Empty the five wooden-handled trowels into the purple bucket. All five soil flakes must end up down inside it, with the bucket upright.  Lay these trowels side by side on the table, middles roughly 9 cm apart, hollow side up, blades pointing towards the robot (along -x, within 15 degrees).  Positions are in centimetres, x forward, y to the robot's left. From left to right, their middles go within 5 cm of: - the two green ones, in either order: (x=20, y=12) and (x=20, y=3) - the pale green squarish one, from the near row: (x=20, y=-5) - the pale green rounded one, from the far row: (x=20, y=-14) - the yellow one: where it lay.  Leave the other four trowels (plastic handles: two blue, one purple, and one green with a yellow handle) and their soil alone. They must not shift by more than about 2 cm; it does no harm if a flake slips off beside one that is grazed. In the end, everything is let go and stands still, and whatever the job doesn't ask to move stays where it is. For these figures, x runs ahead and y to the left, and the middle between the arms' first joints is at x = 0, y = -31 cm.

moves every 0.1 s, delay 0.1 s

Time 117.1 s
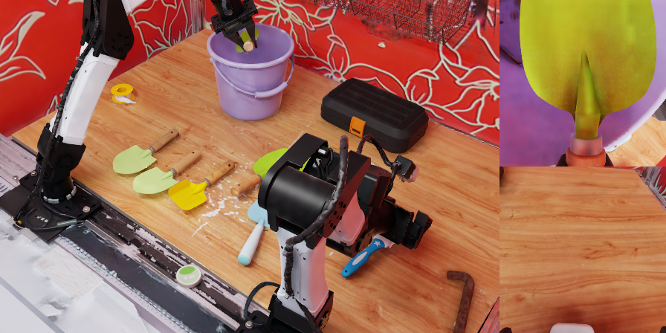C541 R575699445571545554566484427092 L498664541544590503587456525020

L511485509483483483490
L512486509482484484490
L513486510482484484490
L514485511482485484490
L515486511481485484490
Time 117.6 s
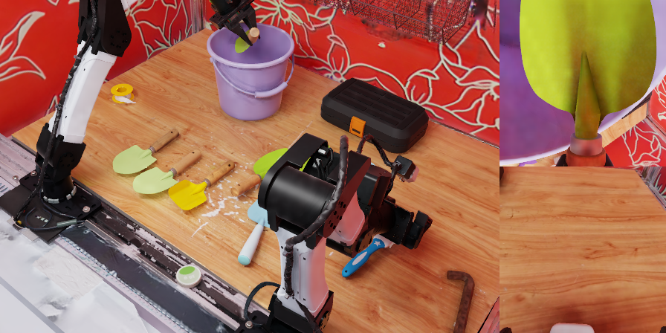C541 R575699445571545554566484427092 L500661544559581495569453555020

L515487511481487485490
L515487510482489486490
L514487508485491488490
L513485507487493488490
L512482507488494488490
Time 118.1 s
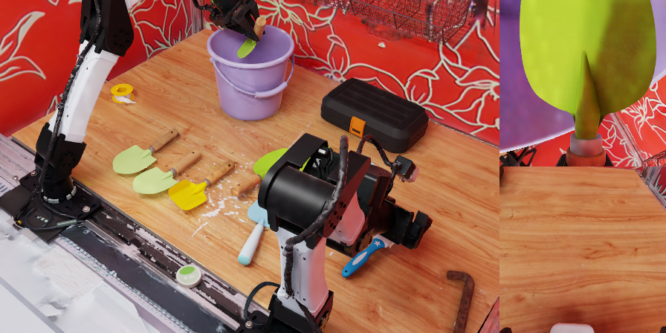C541 R575699445571545554566484427092 L503661547567573488555462574020

L511481508488494488490
L510483508490495489490
L507486505494497492490
L506488502497499493490
L505488501499500494490
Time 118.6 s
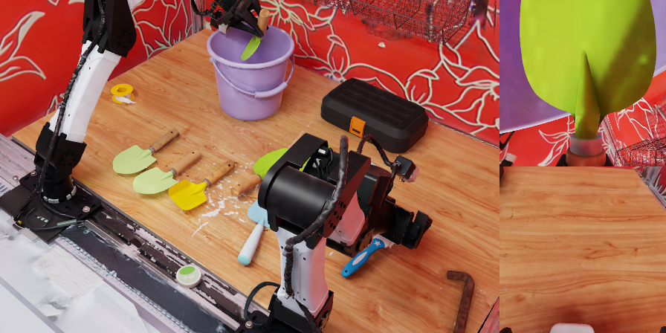C541 R575699445571545554566484427092 L505660549572568486548467581020

L505488501500501494490
L504489501501501495490
L503490502501501495490
L502492502502501497490
L501494502
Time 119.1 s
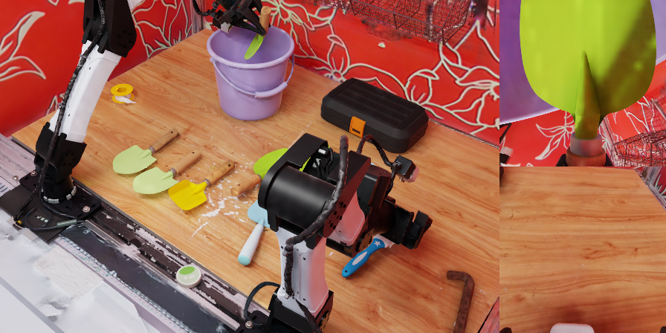C541 R575699445571545554566484427092 L506658549574565485547466581020

L500496501
hold
L499504500
L499504500
L499504500
L499503499
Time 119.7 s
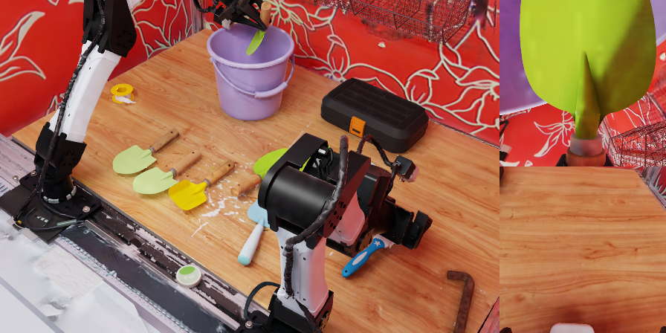C541 R575699445571545554566484427092 L507656550575564486546464581020

L499502499
hold
hold
L496497495504500503490
L493493490507500506490
L488488483514500510490
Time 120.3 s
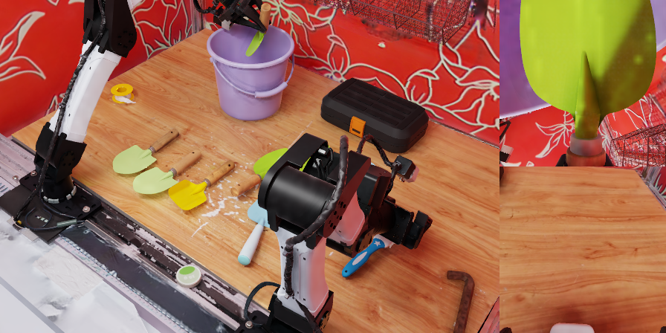C541 R575699445571545554566484427092 L506658550574566486547464580020

L483480477519501513490
L478472472523502515490
L473469472524502515490
L467473476524501517490
L462479480524500519490
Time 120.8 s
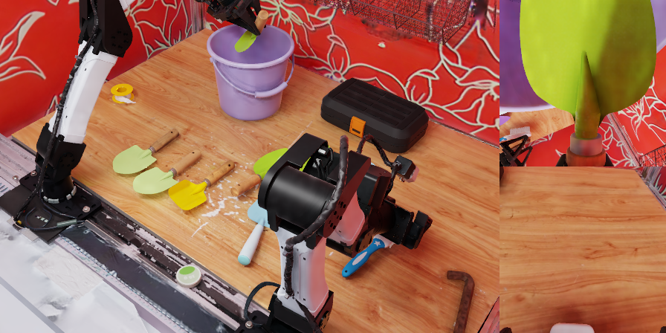C541 R575699445571545554566484427092 L500652539559581500559457568020

L455492484521498522490
L449503487519496524490
L458504494514495518490
L459506499513494516490
L458507501512493515490
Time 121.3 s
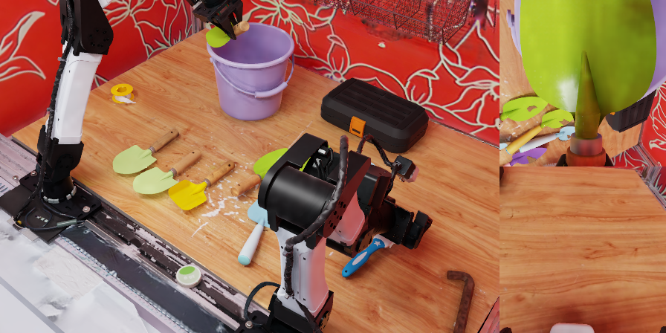C541 R575699445571545554566484427092 L486655534538592513567463564020

L457509499511493515490
L458509501510492514490
L458510503509490513490
L456513504509489513490
L468507504508491509490
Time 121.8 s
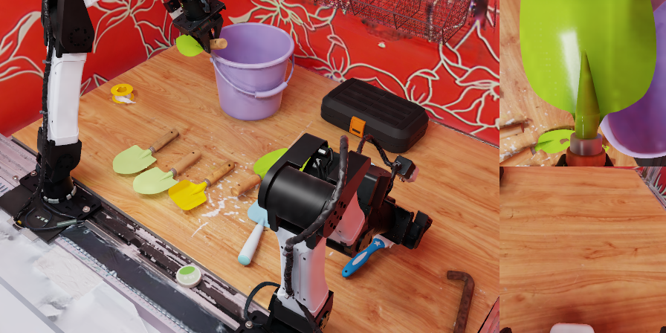C541 R575699445571545554566484427092 L472663532520596517570474567020

L467507507507489508490
L465509509507487508490
L456516508506485511490
L465509506506489508490
L466508507506488508490
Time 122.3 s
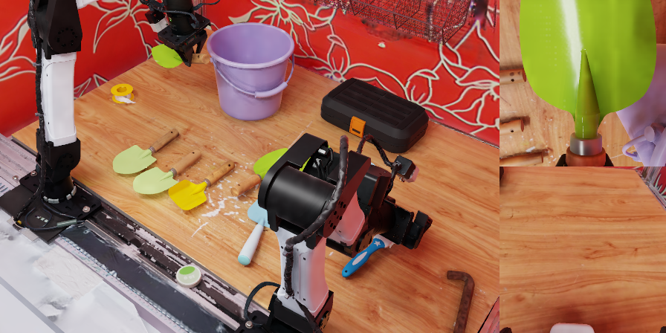C541 R575699445571545554566484427092 L461671532506598519565482574020

L464510508506487508490
L458516508505485510490
L455520508504483512490
L456520508504483512490
L459518508505483511490
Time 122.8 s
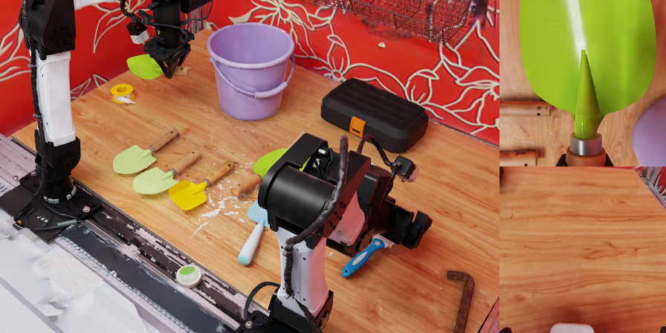C541 R575699445571545554566484427092 L449680534492598517554490584020

L459518508504483511490
L459519508504482511490
L462517508504483510490
L461521507503482511490
L461524508502481512490
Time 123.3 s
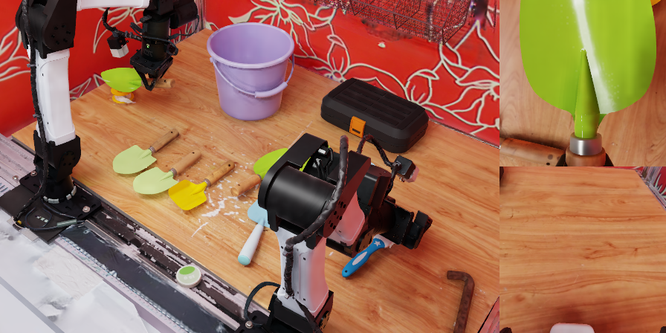C541 R575699445571545554566484427092 L436689536481597512537496593020

L465523507502483511490
L466528506501484512490
L466530505501484512490
L466530505501484512490
L474520503501488510490
